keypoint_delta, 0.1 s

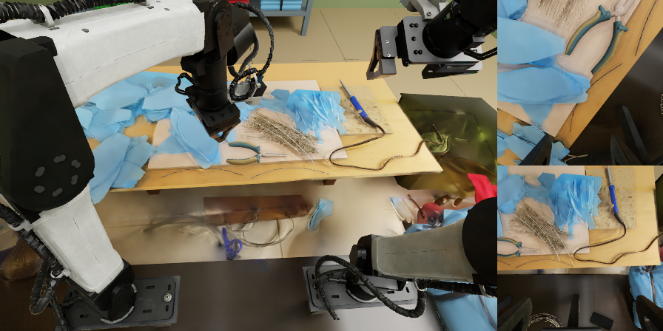R 259 248 369, -3 89 45, 100 0 7, 94. L -60 403 380, -3 99 14, 53 13 -84, 52. Camera 548, 3 82 58, 100 -3 0

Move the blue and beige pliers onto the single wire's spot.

L530512512489500491513504495
